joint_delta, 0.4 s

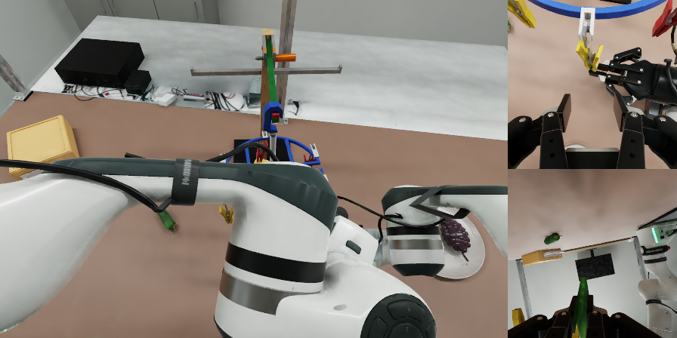R joints 6 27 23 -131 105 115 30, 385 -49 161, -9 99 -14, -98 -7 18, 14. L joints -37 29 -44 -89 48 101 -112, 321 -65 290, 43 15 -89, 34 -94 0, 51. Camera 147 -15 839, 56 9 -82, 15 -99 0

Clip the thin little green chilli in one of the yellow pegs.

R501500499500500500500532 L456517504518525472466501
